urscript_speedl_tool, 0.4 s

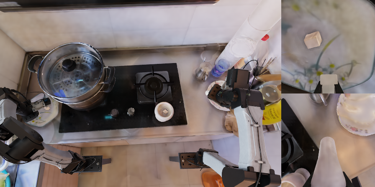R 350 692 269, 4 92 39, 85 17 -50, 34. L -577 853 222, -9 99 8, 56 11 -82, 16. Camera 924, 0 93 37, 100 0 0

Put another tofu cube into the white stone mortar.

speedl(in_tool([0.000, 0.000, 0.000, 0.00, 0.00, 0.00]), a=5) # right
rq_move(193) # right
speedl(in_tool([-0.002, -0.003, 0.001, 0.00, 0.00, 0.00]), a=5) # left
rq_move(216) # left
